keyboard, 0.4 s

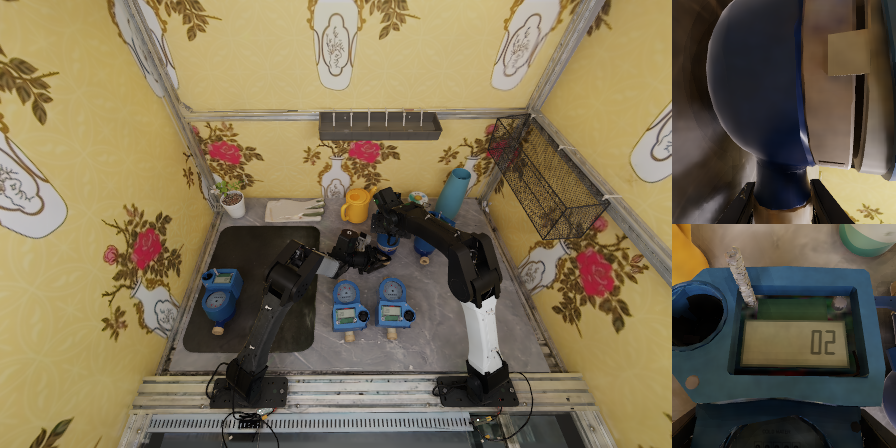R 188 783 638, 9 85 52, 98 2 -20, 86. L 168 852 543, 93 35 14, 35 -94 1, 32. Camera 883, -1 76 65, 100 1 0

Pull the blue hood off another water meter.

R> a1 r27 w1 x15 L> x15
